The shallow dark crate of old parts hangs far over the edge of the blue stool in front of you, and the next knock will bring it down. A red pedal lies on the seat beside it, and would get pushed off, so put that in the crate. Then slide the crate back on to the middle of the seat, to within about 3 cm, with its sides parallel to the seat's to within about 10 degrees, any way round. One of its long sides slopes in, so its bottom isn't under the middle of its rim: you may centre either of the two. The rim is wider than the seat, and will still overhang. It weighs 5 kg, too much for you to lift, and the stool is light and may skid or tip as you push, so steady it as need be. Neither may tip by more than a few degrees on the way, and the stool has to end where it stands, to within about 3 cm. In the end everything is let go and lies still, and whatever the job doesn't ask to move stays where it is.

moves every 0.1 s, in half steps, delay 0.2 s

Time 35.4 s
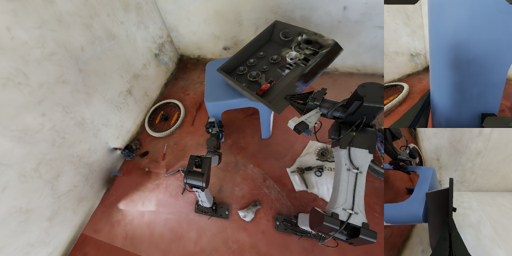C554 R544626341421501561499400501004 L471690382509477597600501491059

R532502480498492500496
R532502480500492500496
R532502480500492500496
R534502480498492500496
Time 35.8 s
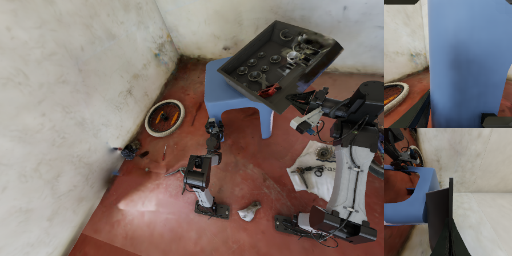C554 R545626341420501560499400501004 L471690382509477597600501491059

R534502480500492500496
R534502480500492500496
R534502480500492500496
R534502480500492500496
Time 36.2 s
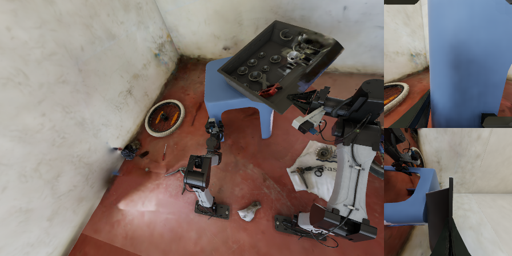C554 R546626341419501558499400501004 L471690382509477597600501491059

R532502480500492500496
R530502480500494500496
R530502480
R528502481
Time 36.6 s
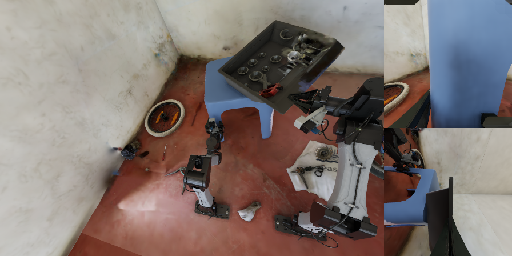C554 R546626341418502557499400501004 L471690382509477597600501491059

R528502481
R528502481
R528502481
R528502481
R530502480
R528502481
R528502481
R528502481
R528502481
R528502483
R526500485
R523498487500498502496
R519496492
R516496496498502502496
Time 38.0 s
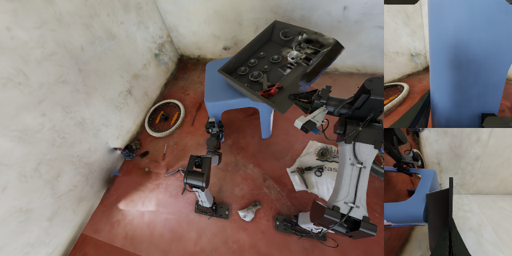C554 R546626341417502556499400501004 L471690382509477597600501491059

R510496501
R506494503498506502496
R503492508500508502496
R501490510498510504496
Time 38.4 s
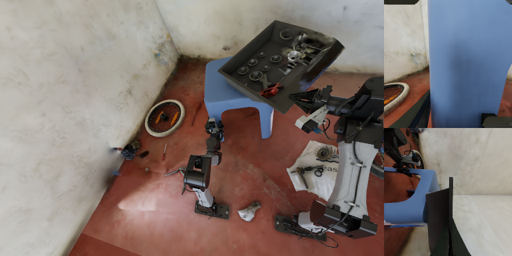C554 R547626341417501555499400501004 L471690382509477597600501491059

R502488514498512504496
R498488518498516504496
R494486521498518502496
R492486521498520502496
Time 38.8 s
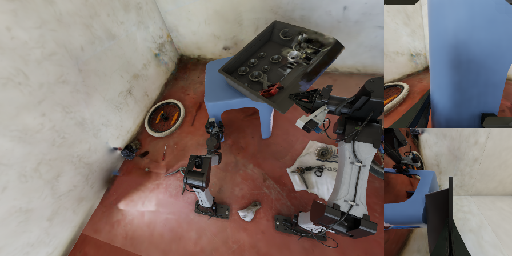C554 R547626341416500554500400500004 L471690382509477597600501491059

R488486521500522502496
R484484522500522502496
R485486524500524502496
R489486523500524502496
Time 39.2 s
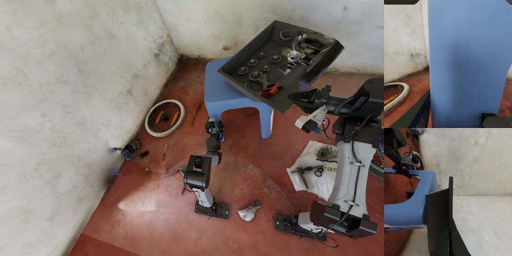C554 R546626341416500554500400500004 L471690382509477597600501491059

R493486523500526502496
R495486525500526502496
R497486525500528502496
R497486525500528502496
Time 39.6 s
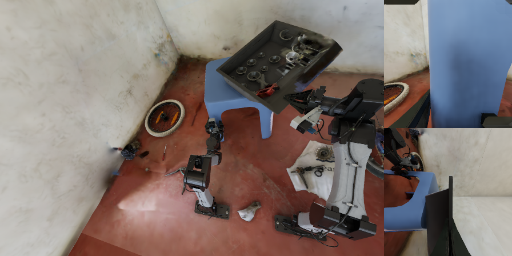C554 R542626341416500554500400500004 L471690382509477597600501491059

R499486524500530502496
R499486524500530502496
R501486524502530502496
R503486526502530502496
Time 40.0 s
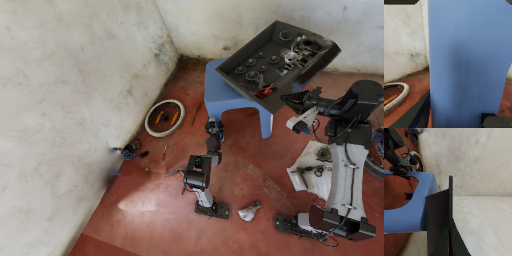C554 R540625342416500555500400500004 L471690382509477597600501491059

R503486526502530502496
R503486526502530502496
R503486526502530502496
R505486526502530502496
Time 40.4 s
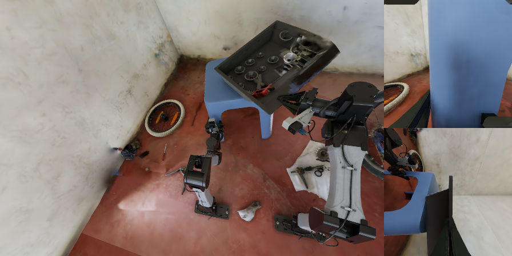C554 R538626342418500557500400500004 L471690382509477597600501491059

R505484526502530502496
R505484526502530502496
R507486525502530500496
R507486525504530500496
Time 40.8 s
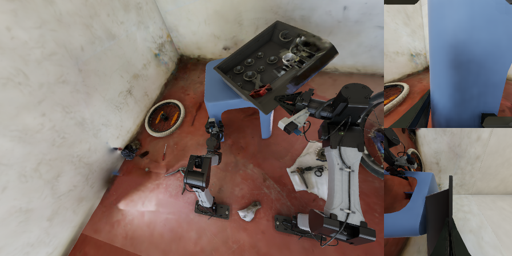C554 R535625342419500558500400500004 L471690382509477597600501491059

R509486525504530500496
R509486527504530502496
R509486527504530502496
R511486527504530502496
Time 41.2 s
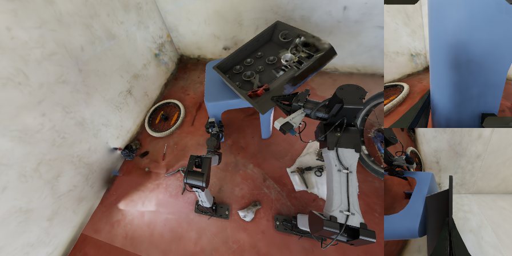C554 R533625342420501560499400500004 L471690382509477597600501491059

R511486527504530500496
R511486527504530500496
R513486527506530499496
R513486527506530499496
